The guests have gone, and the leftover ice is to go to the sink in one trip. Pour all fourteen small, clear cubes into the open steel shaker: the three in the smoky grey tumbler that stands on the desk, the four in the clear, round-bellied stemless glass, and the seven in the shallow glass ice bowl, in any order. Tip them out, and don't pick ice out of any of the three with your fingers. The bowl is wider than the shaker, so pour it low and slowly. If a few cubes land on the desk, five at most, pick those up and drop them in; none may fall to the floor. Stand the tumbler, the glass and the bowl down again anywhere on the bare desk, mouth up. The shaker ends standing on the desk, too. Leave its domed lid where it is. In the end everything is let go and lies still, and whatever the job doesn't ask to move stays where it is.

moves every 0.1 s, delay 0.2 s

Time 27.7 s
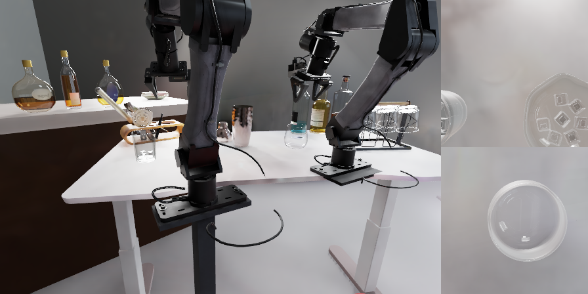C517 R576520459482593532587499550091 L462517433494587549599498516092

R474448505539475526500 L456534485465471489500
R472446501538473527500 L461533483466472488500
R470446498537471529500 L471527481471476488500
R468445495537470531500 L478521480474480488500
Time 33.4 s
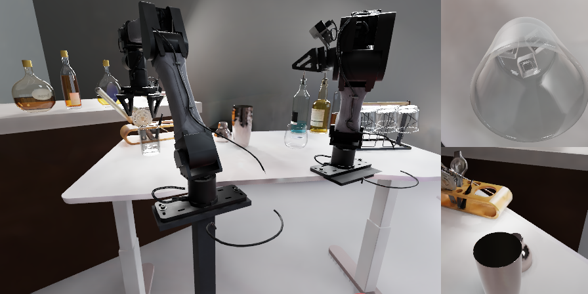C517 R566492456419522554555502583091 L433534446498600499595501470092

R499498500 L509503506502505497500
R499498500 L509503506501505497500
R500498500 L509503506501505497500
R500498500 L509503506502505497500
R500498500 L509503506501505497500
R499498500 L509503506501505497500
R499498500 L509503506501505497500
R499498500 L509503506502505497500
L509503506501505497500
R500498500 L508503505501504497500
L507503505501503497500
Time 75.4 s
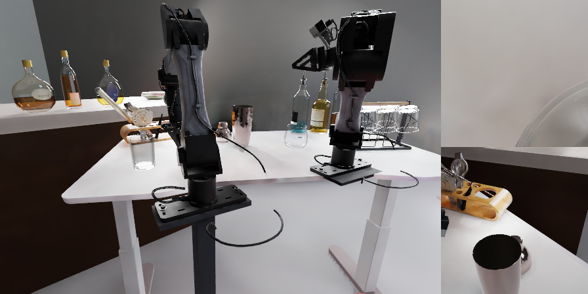C517 R566492456418521554555500584092 L468562439512599489598486484013

L501502498499499499494
L501502498499499499494
L502502498
L502502498
L502502498
L502502498
L504496497499500497494
L506489496500500495494
L506478500504500495494
L506466504508500496494
L510451512513499496494
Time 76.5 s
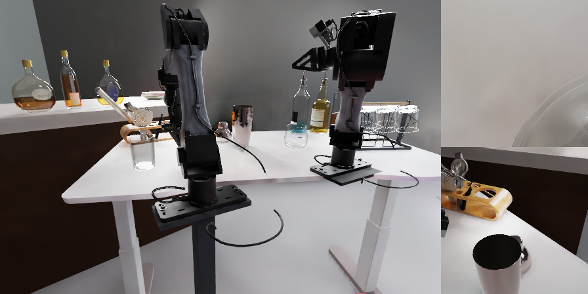C517 R566492456418521554555500584092 L469562438514598488597484484007

L513435520518499497494
L517419533525499497494
L521410541529499497494
L526407547532499496494
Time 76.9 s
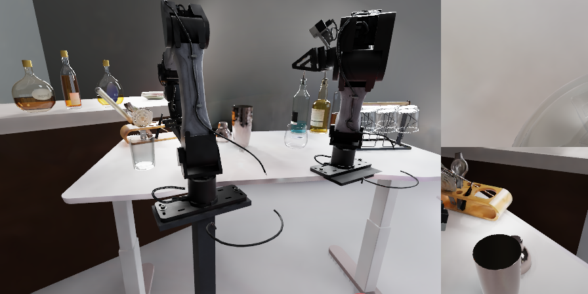C517 R566492456418521554555500584092 L470555441516599496597484484007

L528405551534499495494
L528402553537499495494
L527396555539499496494
L528393555541499496494
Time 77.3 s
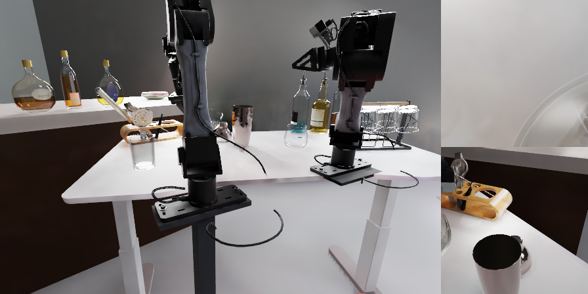C517 R566492456418521554555500584092 L475536456516596521597488481007

L528389557543499496494
L530397560542498497494
L532403563541497498494
L541413566540497497494
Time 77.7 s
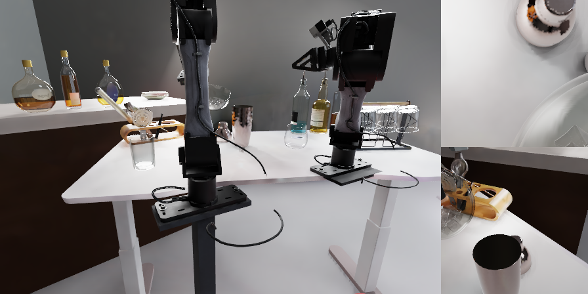C517 R566492456418521554555500584092 L482518469518589543597491479007

L545422569538496497494
L545436570534494497494
L543443568532493497494
L534447558529493497494
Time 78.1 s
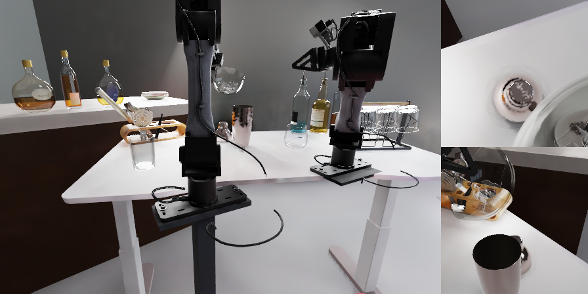C517 R566492456418521554555500584092 L497506484520577561597493476007

L526445549527493497494
L514443538525493498494
L506442530523494498494
L501441524522494498494
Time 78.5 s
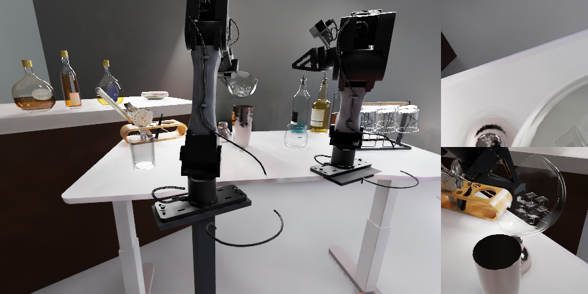C517 R566492456418521554555500584092 L510510495519574565597494477007

L500440522522496498494
L500441521522497498494
L501442520521497498494
L501443520521497498494
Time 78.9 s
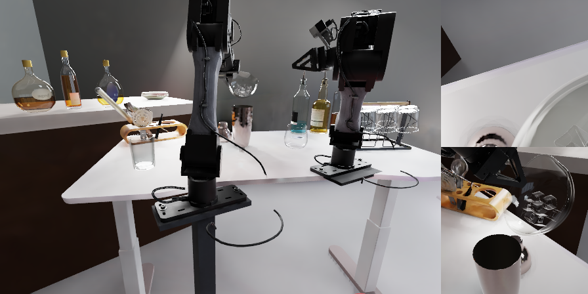C517 R566492456418521554555500584092 L510509497517573566598495480007

L501443519521497498494
L502444518521498498494
L502443518521498498494
L502443518521498498494
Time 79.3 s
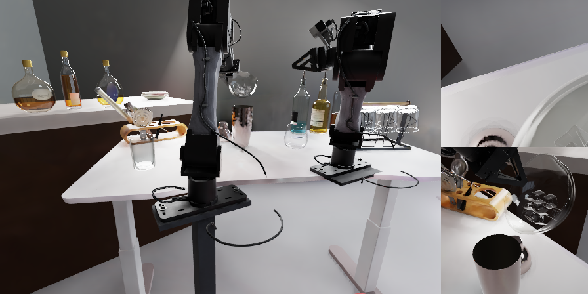C517 R566492456418521554555500584092 L510509498516573566598496481007

L502443518521498498494
L502443518521498498494
L502444518521498498494
L502446517520498497494
L501454515518499497494
L500460512515499498494
L500461511515499498494
